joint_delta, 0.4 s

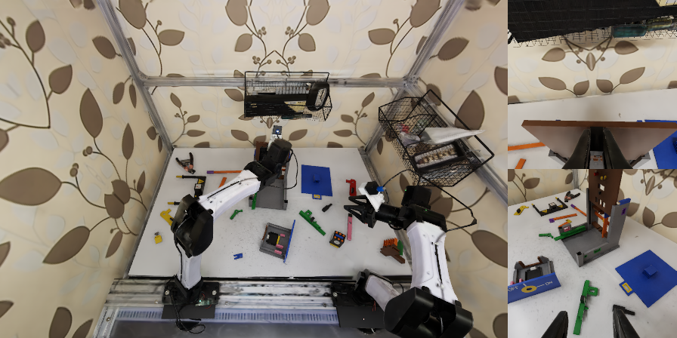R joints -26 59 52 -58 -62 -61, 245 -259 241, 57 70 -43, 78 -63 -1, 37. L joints -44 109 96 -11 -37 -11, 471 2 294, 94 -7 -34, -9 -99 -6, 12. Camera -127 70 889, 63 1 -78, 1 -100 -1

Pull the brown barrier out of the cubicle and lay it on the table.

R500500500500500500501 L503498544486517494497
